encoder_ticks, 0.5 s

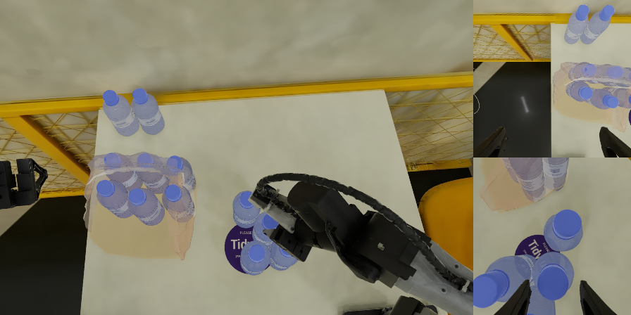R joints 47 69 54 -40 -5 -6, 208 -72 162, 33 46 -82, 81 -58 0, 51. L joints 13 76 97 -83 7 11, 277 353 309, 48 -1 -88, 0 -100 2, 93. Camera 68 14 821, 39 -3 -92, -7 -100 0
2578,2837,2660,1595,1995,1974,51,2197,2918,3150,1109,2129,2175,93

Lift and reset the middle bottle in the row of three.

2584,2866,2645,1645,1998,1979,52,2197,2918,3150,1109,2129,2175,93
